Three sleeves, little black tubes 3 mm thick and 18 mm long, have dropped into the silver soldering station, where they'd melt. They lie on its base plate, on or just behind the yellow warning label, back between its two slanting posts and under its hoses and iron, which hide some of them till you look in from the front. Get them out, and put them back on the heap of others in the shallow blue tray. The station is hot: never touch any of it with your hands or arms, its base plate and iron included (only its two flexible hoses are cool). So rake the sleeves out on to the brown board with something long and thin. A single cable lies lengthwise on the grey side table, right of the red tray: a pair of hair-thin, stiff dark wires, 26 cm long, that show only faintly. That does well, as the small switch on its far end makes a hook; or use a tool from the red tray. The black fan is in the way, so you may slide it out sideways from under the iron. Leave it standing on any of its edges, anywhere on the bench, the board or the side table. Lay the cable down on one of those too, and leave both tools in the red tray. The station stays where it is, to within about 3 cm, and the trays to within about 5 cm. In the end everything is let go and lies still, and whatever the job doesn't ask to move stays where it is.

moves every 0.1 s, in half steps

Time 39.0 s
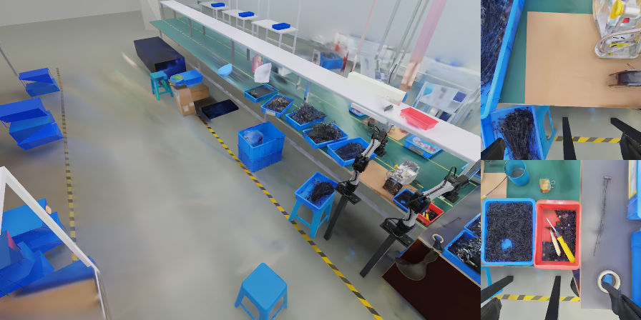C542 R857834523538588527552504414092 L785833640540588524554499416092

R521520499505500489460 L523518485499532488474
R540542496511498479460 L548534473498564477474
R544562484514500478470 L551552465498580472488
R538566479515500479487 L548552464499584470500
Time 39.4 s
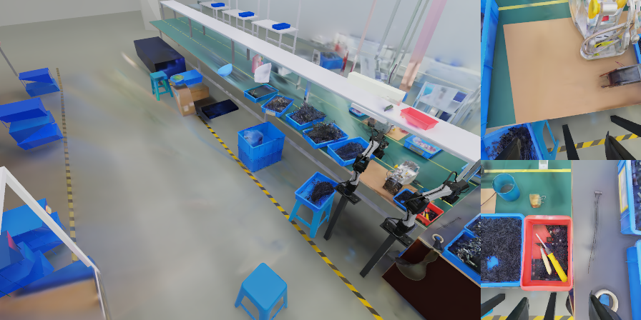C542 R866842521550582530550501413043 L791841639551585512533494406067

R537566481515500479494 L540550464501584471500
R537570481514500480500 L541546467502582470500
R536570482514500480500 L543550472503582468500
R536568482516502481500 L544558475502580470500
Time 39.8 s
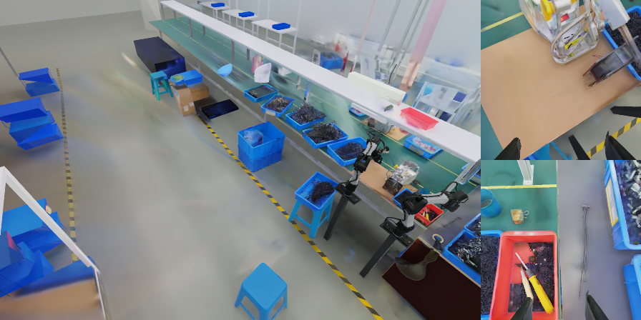C542 R876855517562572533547500412040 L797852637560579490496491401067

R533564483515502483500 L540560478502578470500
R533562483515502483500 L539556480503576468500
R532562485514500485500 L539552481504572466500
R530570484513500488500 L536548482504570466500
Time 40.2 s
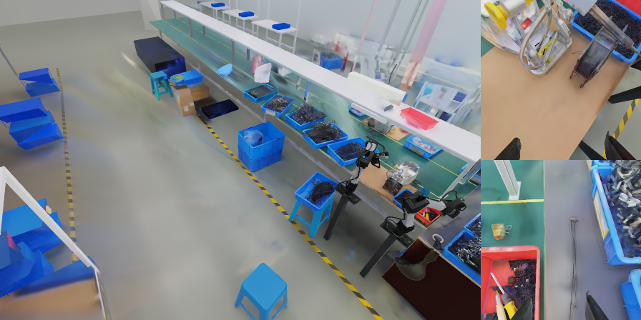C542 R883864513571561535544499410040 L802862635560574470465490407067

R530574486513500491500 L532544480501566467500
R530572486513502491500 L534538481501564467500
R526566489513502491500 L541528485505558464500
R523564489513502493500 L549524487506552462500
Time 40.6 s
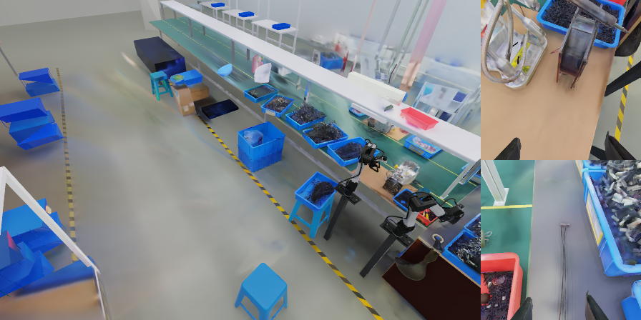C542 R890876510579550536542498409040 L806875632553567448436491424067

R523566489514504494500 L561534468499546466500
R524570488513506496500 L568546454495540470500
R526592497512504504500 L573552440490536475500
R530608506507502508500 L570550432488536478500
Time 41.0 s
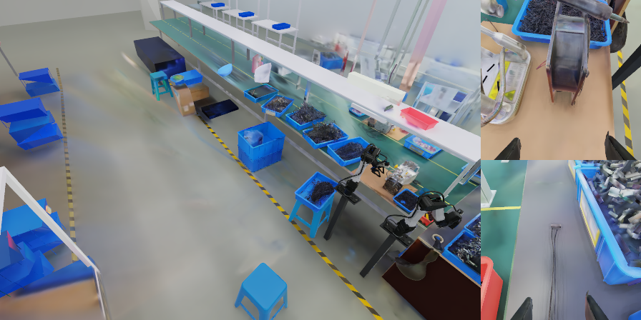C542 R897887508583544535540499408040 L815885624545561435421494440067

R522604514506500510500 L548528450490524484500
R512590517505500507500 L531502475496512487500
R504548513505500503500 L522482496499504484500
R497526510504500504500 L520482501498502486500
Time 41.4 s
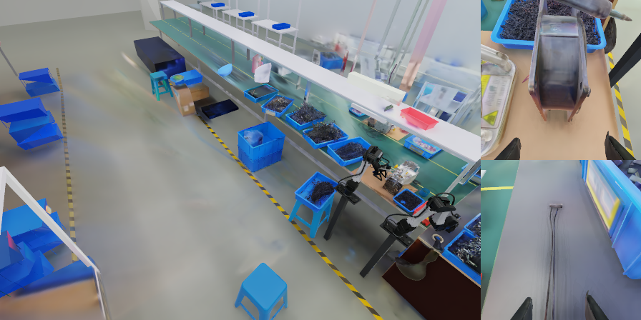C542 R899900509581546536540501408040 L817890619540559430416493446067

R498508504 L520482501498502486500
R500502504 L518482500500502487500
R500502504 L518482500500502487500
R500502504 L515486501498502490500
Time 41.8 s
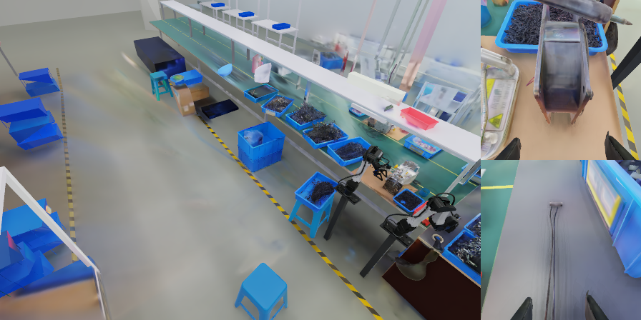C542 R899901509581546536540501408040 L819888619542558430416496446067

R500504504 L512488499499502493500
R499504502 L505494498
L500502496
L499504497
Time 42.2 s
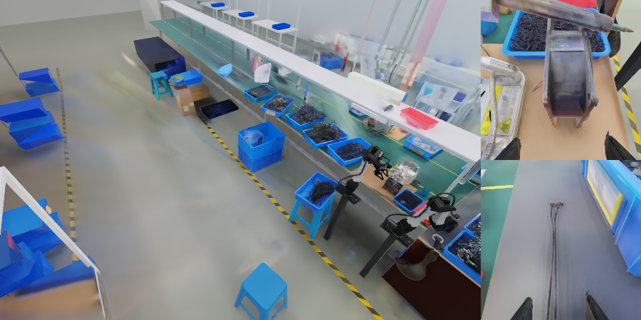C542 R899901509581546536540503408040 L820887619544556430415499447067

L498504499
L498504499
hold
hold
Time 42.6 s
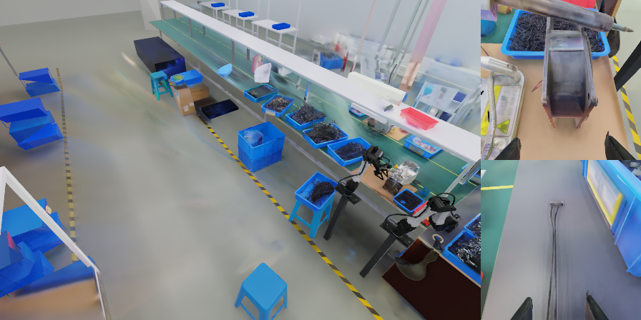C542 R899901509581546536540503408040 L820887619543556430415498447067

hold
R503508504 L504502488499496502500
R505516507500498500500 L508504475498494504500
R505522507 L510506462497494505500
R506520505 L504500453494494508500
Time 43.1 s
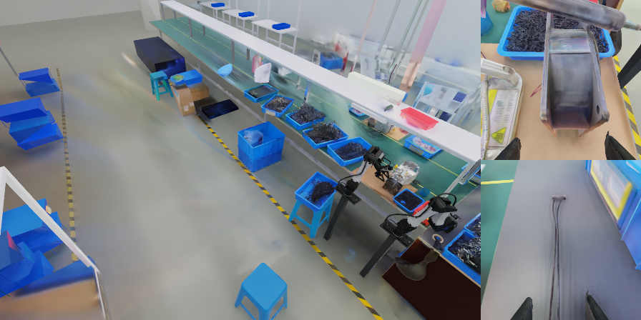C542 R899904510581546537540503409040 L822890616543557430415498447067

R508510502 L506492458496496504500
R508506502 L508488462
R506506501 L506488467
R504508500 L502488470499496502500
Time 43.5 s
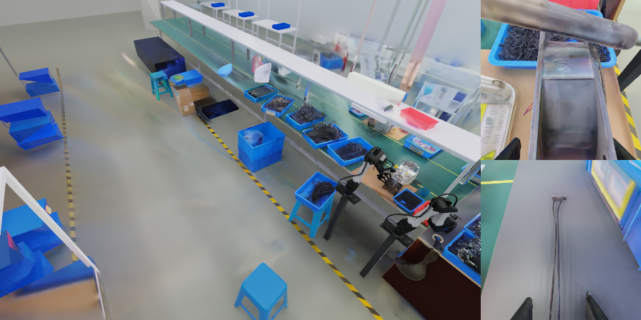C542 R899905511581545537540502409040 L825891610542557429415497447067

R504508500499498502460 L497486480
R504508500499498502460 L493486487
R512476504497494496486 L492486494
R519442507496490489500 L491486495
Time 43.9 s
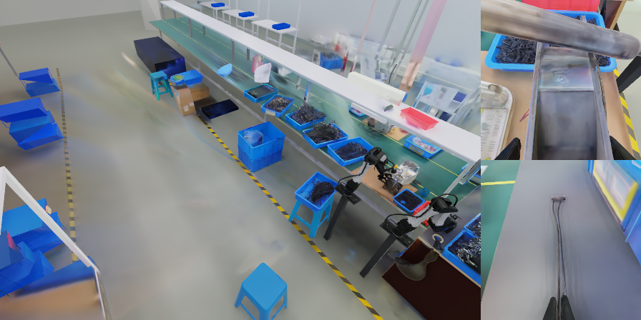C542 R900905511581545538541503409002 L826891609542557429416496447067

R513440502499496493500 L491486495
R502442496501502494500 L492486494
R505450494501502494499 L495488497
R505462494501502494499 L496494498
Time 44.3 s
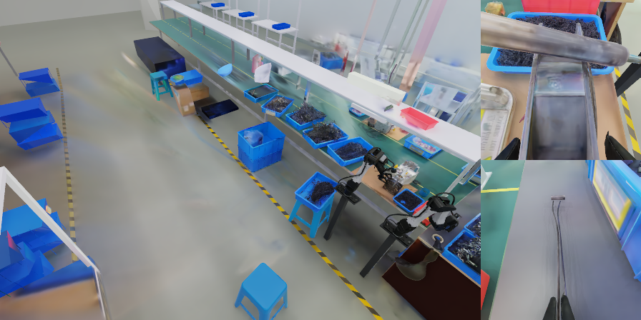C542 R899900511580545539542503409002 L825889608543557430416497446067

R504474496
R506476496
R505476494
R505476494
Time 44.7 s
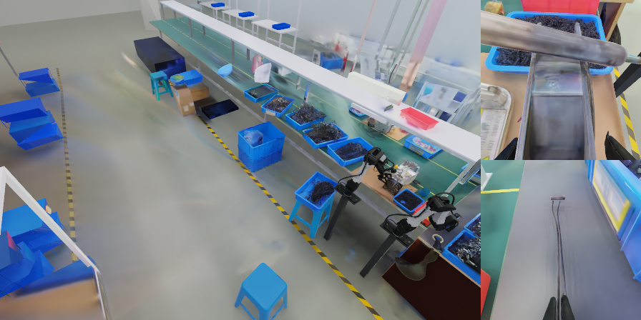C542 R899899511580545539542503409002 L824890608543557430416496446067

R506478496
R504486497
R503494499
R503496499
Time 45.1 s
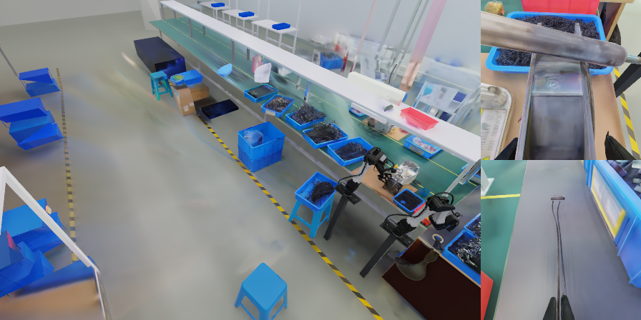C542 R899897511581544539542503409002 L825890608543557430416496446067

hold
R503498499
R503496499
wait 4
R497474501498496504499 L500500500501502498460
R491452504496492507499 L500500500501502498460
R496420503495488502499 L500500500501502498481
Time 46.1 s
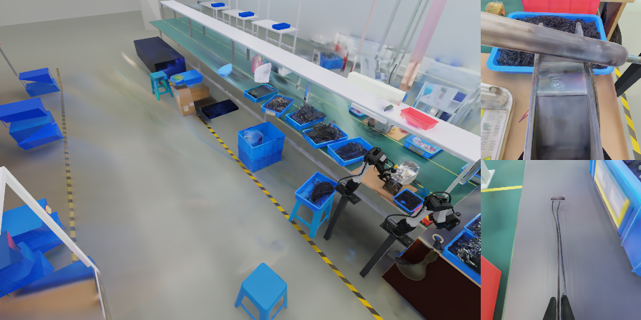C542 R897895511577551539542506409002 L825890608543557430416497446039

R502406501493486496499 L500500500501502498487
R483412512490486497499 L500500500501502498487
R463420524489484499499 L500500500501502498487
R434438547491482500499 L482506540506500496490
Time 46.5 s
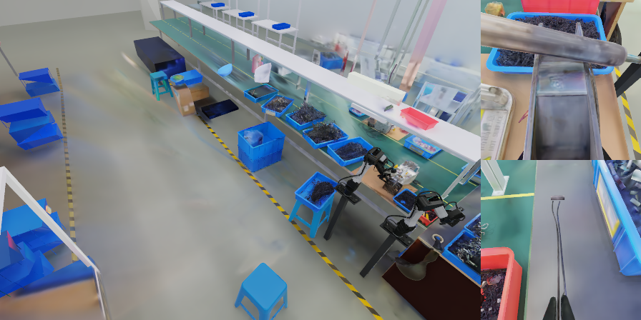C542 R892882512573556541546505411002 L824889608543557430416497446039

R416454568490480497499 L461512581511498496490
R400476577490480502499 L449506595507490495490
R386504575488482510499 L453498597504484493490
R389514569489486512499 L448496608500474496490
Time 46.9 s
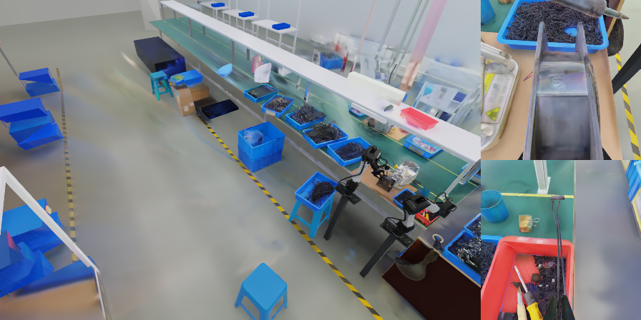C542 R875874527567557548558501418002 L814890621547558434419497441039

R392514567489490512499 L442496623497466496490
R398518560493498510499 L445496649496450496490
R403524554494504508499 L450496661495438497490
R416532542498512504499 L481494652492434498490
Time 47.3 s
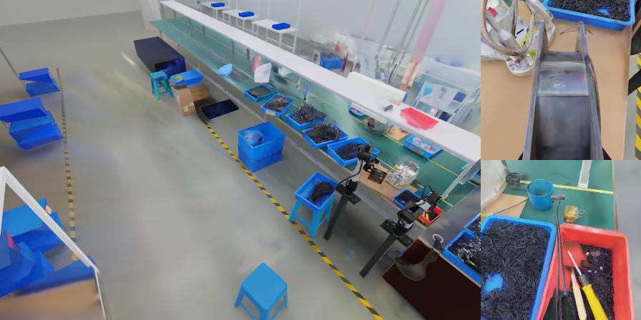C542 R858872539561559553565501424002 L804890640561558446435497424038

R426538535499518502499 L508494639488434501490
R433544526500522500499 L534496609485442503490
R438540525501522498499 L546498586482448504490
R444538523504524497499 L553500572481452506490
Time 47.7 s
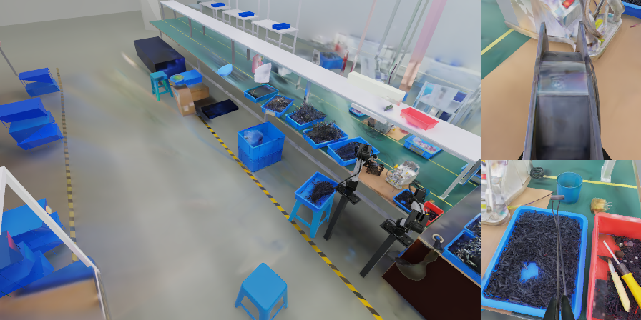C542 R841876550561557555566501425002 L808889663576558472462505408039

R446536522504524496499 L558504563478454507490
R444540523505522494499 L566506547475458505490
R440542526504522493499 L570508540475462501490
R434550534501520494499 L561508526476476499490
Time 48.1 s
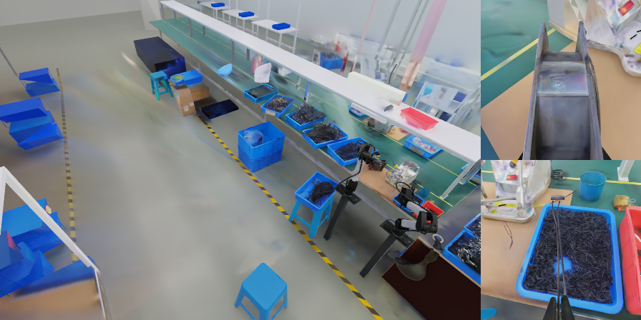C542 R827879559562553557566504425002 L817889672580558486480505402039

R429550543504518493499 L547508517480488499490
R435546552506520492499 L533506514485496499525
R441536560509522491499 L525504513491498500525
R451522574513526491499 L518504509494498499515
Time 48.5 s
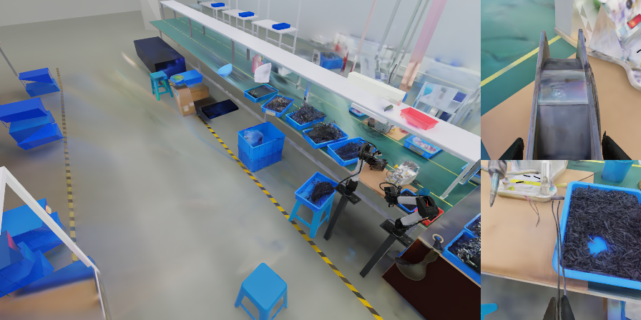C542 R813889569565554554564499423002 L821888673581557485482501402062

R458522579515526492499 L512508508493496501500
R463526587515526492499 L485490508496500500500
R462532588513524491499 L461468507499504497500
R475532577512522490499 L436454494504508496500
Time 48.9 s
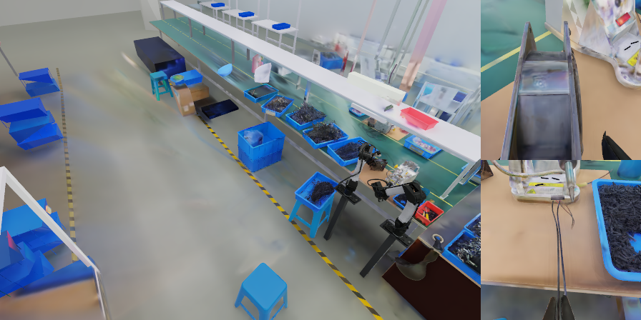C542 R805894585571551550556502417002 L818889670579558480480494402062

R488530563511520488499 L418436490513506491500
R503528551507518486499 L413442460516510490500
R508528547505516485499 L408464429513514493500
R509522527502510487499 L414488409511518496468
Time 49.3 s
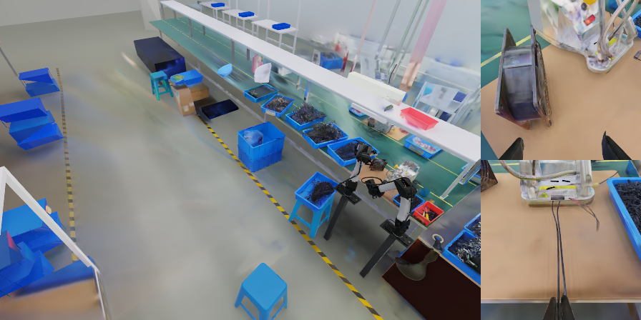C542 R803897594575547547551504414002 L805880663580557479476498403062

R509514509500506491499 L416498404510518498468
R506508501499504493499 L424500403506518501486
R506508501499504493499 L428502403502514501500
R506508501499504493499 L456506442504510500500
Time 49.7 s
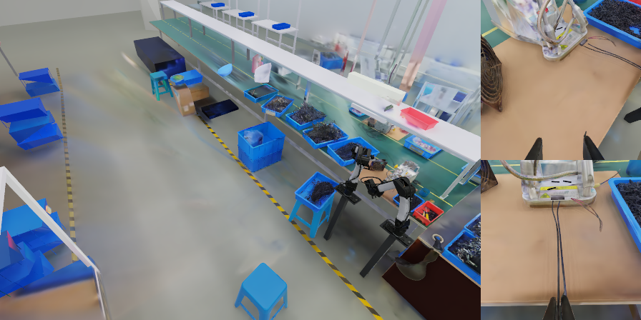C542 R803898595576546546550505414002 L791880645577557471468496406031

R505510498499504493499 L478506478505504498500
R505510498498502495499 L493506501
R503506499 L492506503
L494506504
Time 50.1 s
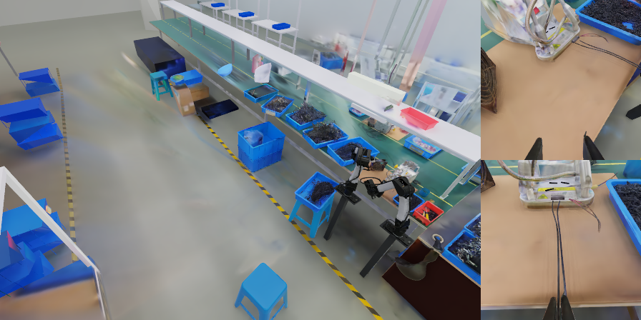C542 R804899595578544545549503413002 L789880642576557471464500407031

L494506504
L496504500
L497504501
hold
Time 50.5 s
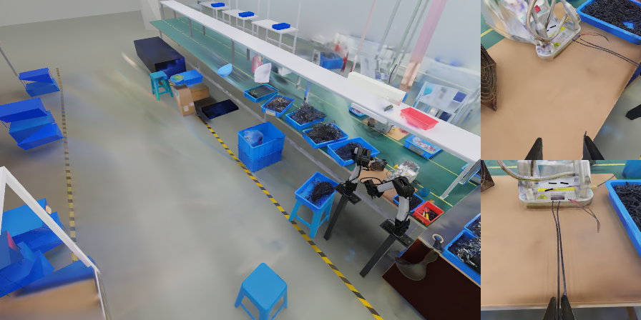C542 R804899595578544545549503413002 L789880642577557471465500406031

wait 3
R512504515495500497499
R523506530490500493499
R537506546493504492499
R545504552495506493499
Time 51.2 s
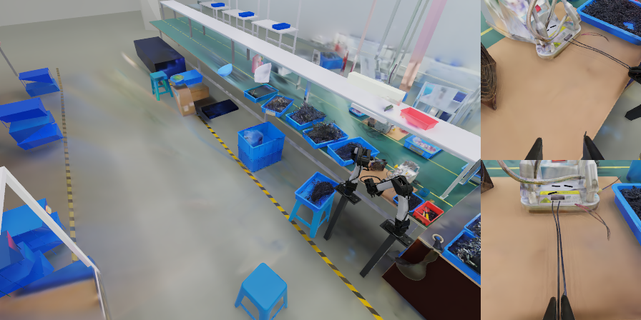C542 R806900600579543544548501412002 L788880642577557471466499406031

R547504553496506494499
R549504549496506494499
R543508544496504496499
R539510542495504497499
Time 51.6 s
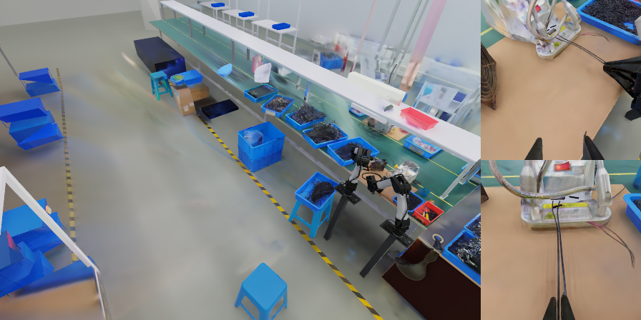C542 R815901609582540540544500410002 L788880642577557471466499406031

R518504531498498508499
R498496521504496518499
R478498507503492520499
R468496497503494520499
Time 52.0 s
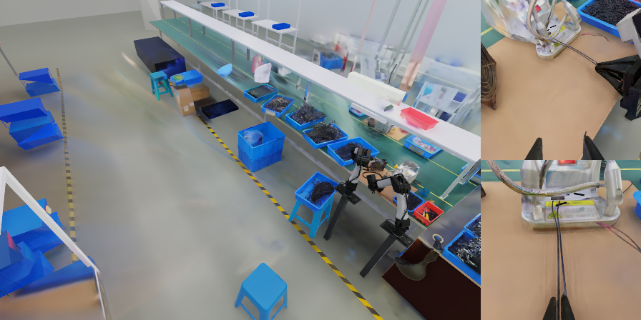C542 R816903611581543539544500410002 L788880642577557471466499406031

R463488488503496517499
R457486483501496516499
R427490454500498522499
R400496427500500527499
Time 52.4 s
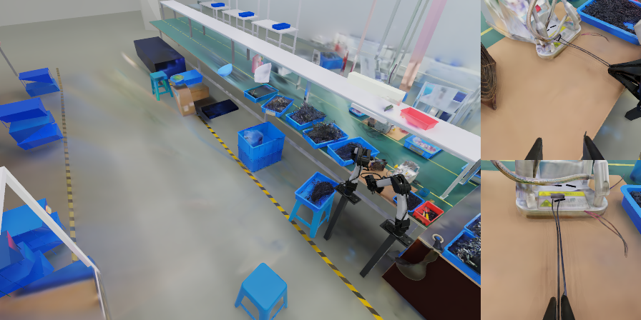C542 R810902605580548536544494410002 L788880642577557471466499406031

R397488425500486531499
R411482428499472533499
R462476434487468534499
R497472445479468532499
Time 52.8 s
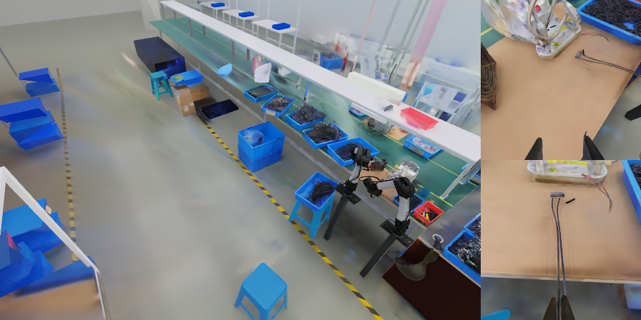C542 R798899594568559543555498417002 L788880642577557471466499406031

R524476483491486518499
R538484513502504505499
R532498521504512500499
R528502525503512499499
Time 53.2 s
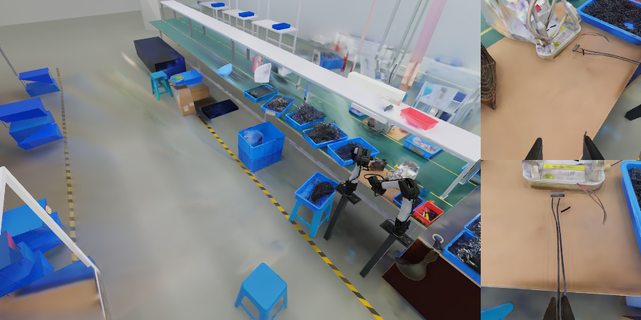C542 R803897594565562543555499417002 L788880642577557471466499406031

R519502516503510499499
R512498508504508500499
R508496502504506502499
R506494501
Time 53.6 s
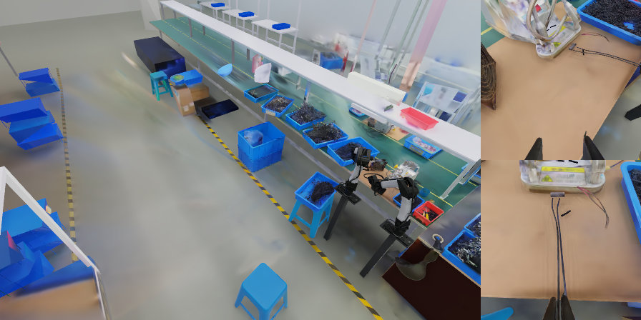C542 R804897597567562542553499415002 L788880642577557471466499406031

R506494501
R506496501
R504498500
hold
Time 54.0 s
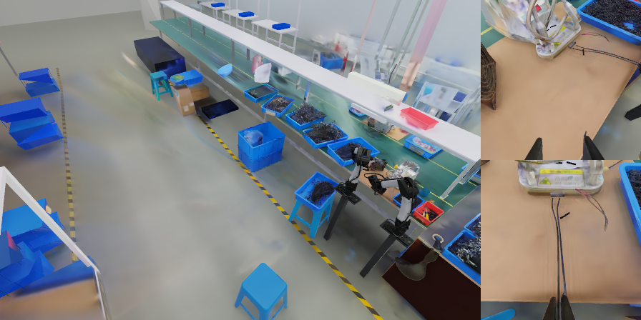C542 R805897597567562541552501414002 L788880642577557471466499406031

hold
hold
hold
R496502487496498507499
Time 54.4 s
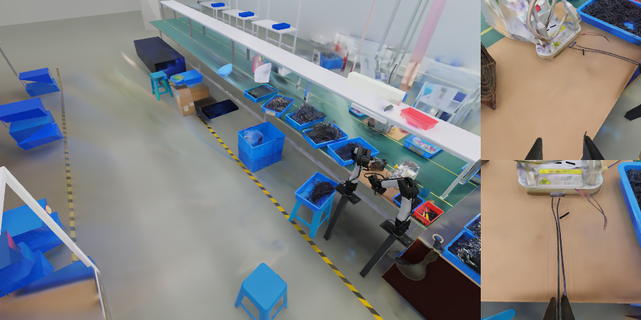C542 R805897596567562541551500414002 L788880642577557471466498406031

R489506472494496517499
R489504468494496521499
R489496465497496523499
R492498480495496518499
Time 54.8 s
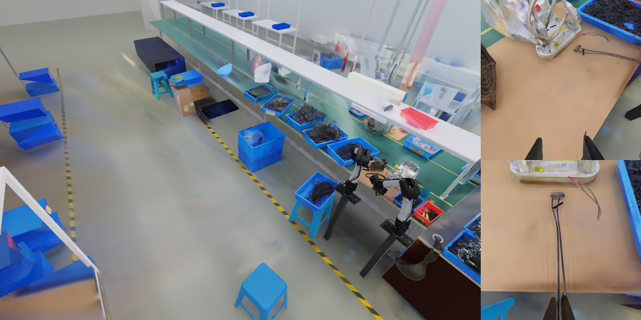C542 R805897593563568538552501414002 L788880642577557471466498406031

R493506496494494512499
R484504501495494511499
R475498501495494513499
R469496482496496507499
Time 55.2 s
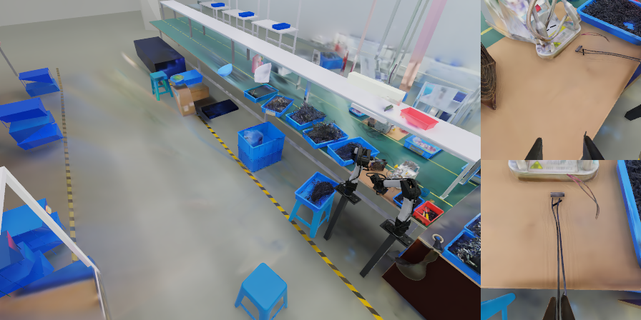C542 R805897593561570537552500414002 L788880642577557471466498406031

R464494464499498502499
R456496453501496503499
R451498451502494505499
R453498451504494506499
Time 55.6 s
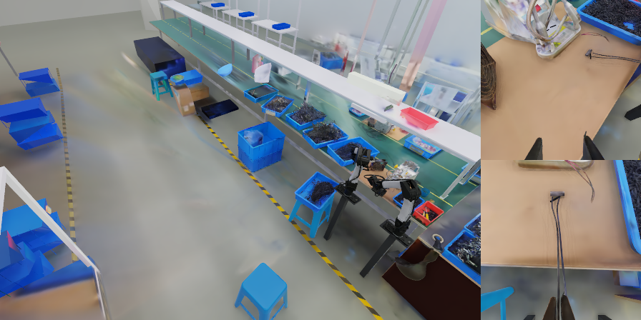C542 R799897588560571537553499415002 L788880642577557471466498406031

R453498451503496508499
R448500460502498505499
R445502472503500504499
R458508472500498500499
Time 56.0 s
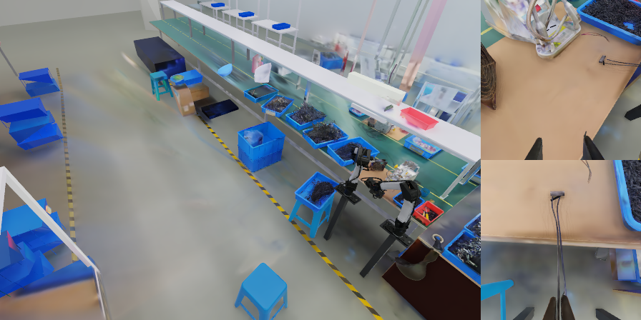C542 R792896582560571537554498416002 L788880642577557471466498406031

R473514473499498497499
R496508482506498488499
R510500489512500477499
R548494542516508468499
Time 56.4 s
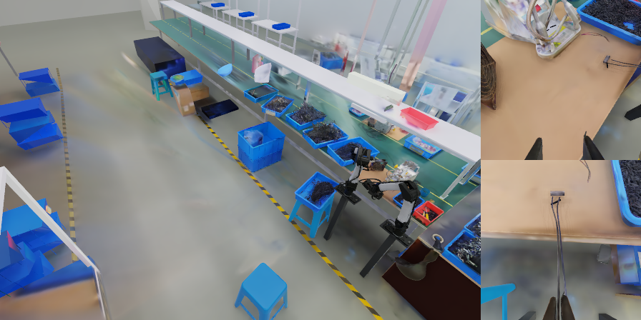C542 R790896583563566541554501416002 L788880642577557471466498406031

R577486600521514463499
R579496601514526469499
R567502576505534476499
R539512551503526486499
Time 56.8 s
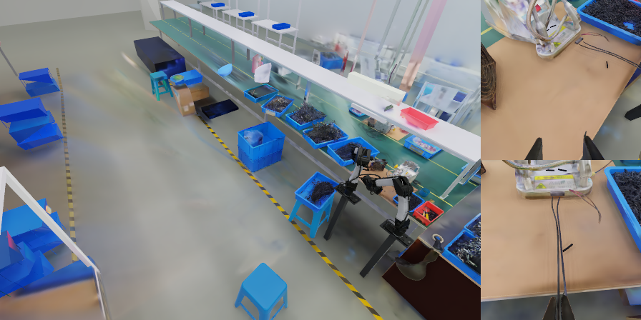C542 R801897598577554534541500409002 L788880642577557471466498406031

R525518544508518493499
R515510523507510495499
R507504508503504495499
hold
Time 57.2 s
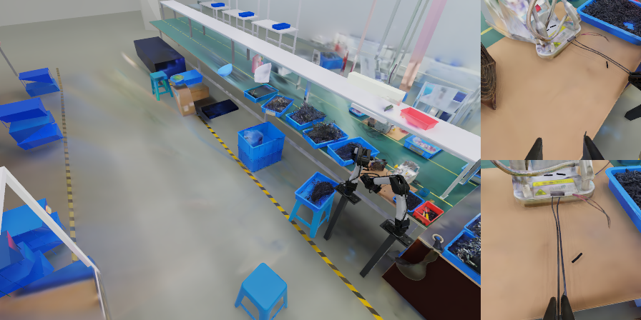C542 R804899602579552531536502407002 L788880642577557471466498406031

hold
hold
hold
hold
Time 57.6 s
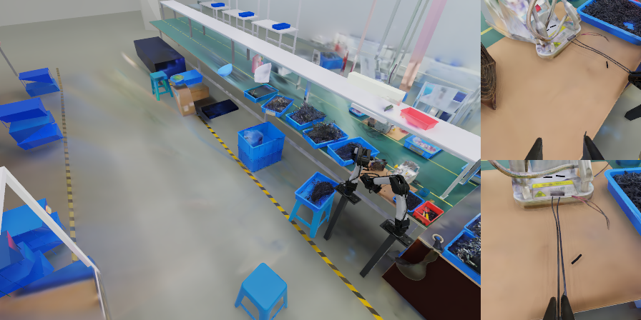C542 R804899602580551531535502407002 L788880642577557471466498406031

hold
hold
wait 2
R519502512496500498499
R538504526493498496499
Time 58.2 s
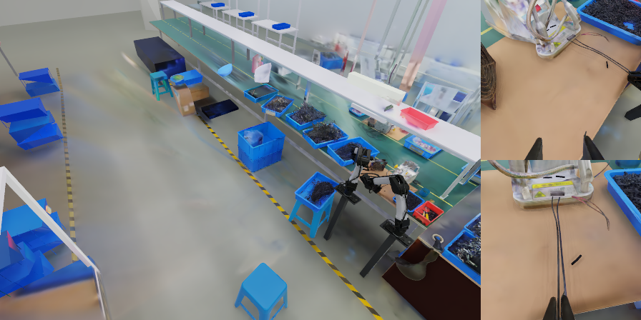C542 R805899603581550531535501406002 L788880642577557471466498406031

R561504535494500495499
R573502537492502494499
R575504533492502494499
R572506534493500492499
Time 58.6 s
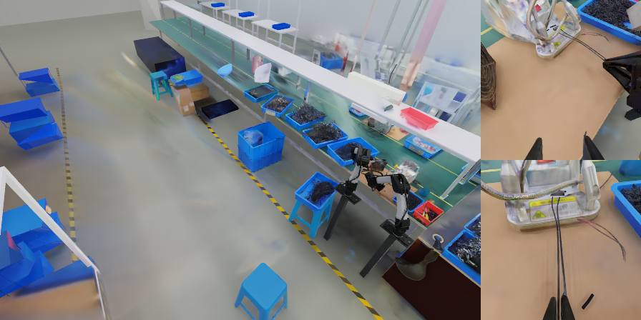C542 R815900608582549529532502405002 L788880642577557471466498406031

R563508530492498494499
R555510524490498497499
R528504516496496507499
R504498513503494515499
